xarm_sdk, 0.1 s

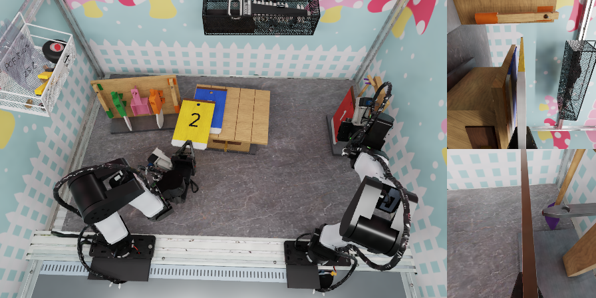R 403 -420 164, 87 -6 -50, -7 -100 0, 4. L 303 111 151, 99 -10 -1, 1 -1 100, 4. Camera -139 -19 922, 48 2 -87, 4 -100 0
right.set_servo_cartesian([403.0, -420.4, 164.1, -179.9, -60.3, -4.3])
right.set_gripper_position(38)
left.set_servo_cartesian([302.7, 110.5, 150.8, 90.4, -0.6, 84.2])
left.set_gripper_position(39)

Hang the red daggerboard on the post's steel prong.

right.set_servo_cartesian([403.9, -427.7, 164.7, -179.9, -60.6, -4.4])
right.set_gripper_position(0)
left.set_servo_cartesian([302.7, 110.3, 150.7, 90.4, -0.6, 84.2])
left.set_gripper_position(0)
